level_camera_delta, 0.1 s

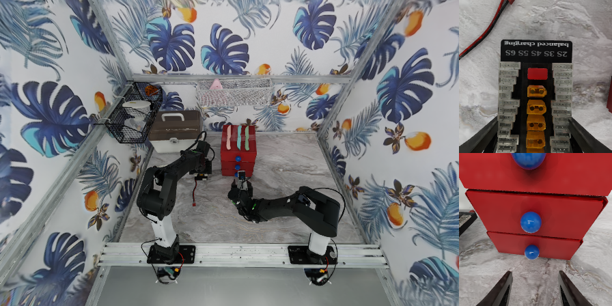R 54 767 442, -6 31 95, 100 -2 7, 50. L -155 801 528, -6 93 37, 100 4 5, 70. Camera 862, 0 77 63, 100 0 0

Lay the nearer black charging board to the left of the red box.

R500500500500500500501 L514501520503506496460
